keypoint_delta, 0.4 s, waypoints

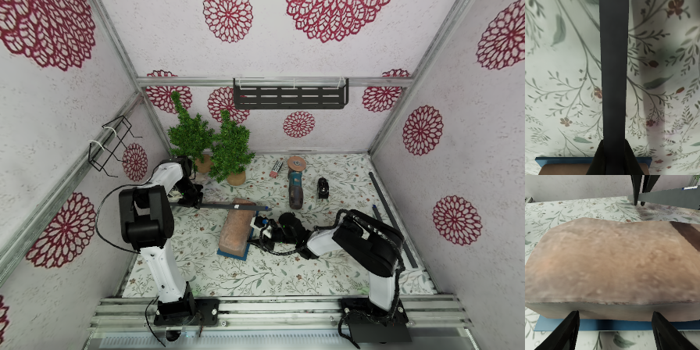R -39 742 309, -89 39 22, 24 -1 97, 69. L -280 731 428, 12 99 -4, 24 1 97, 14. Camera 795, 0 77 63, 100 0 0

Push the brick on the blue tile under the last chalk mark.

R481502501499499494500501503 L500500500497500486504500513
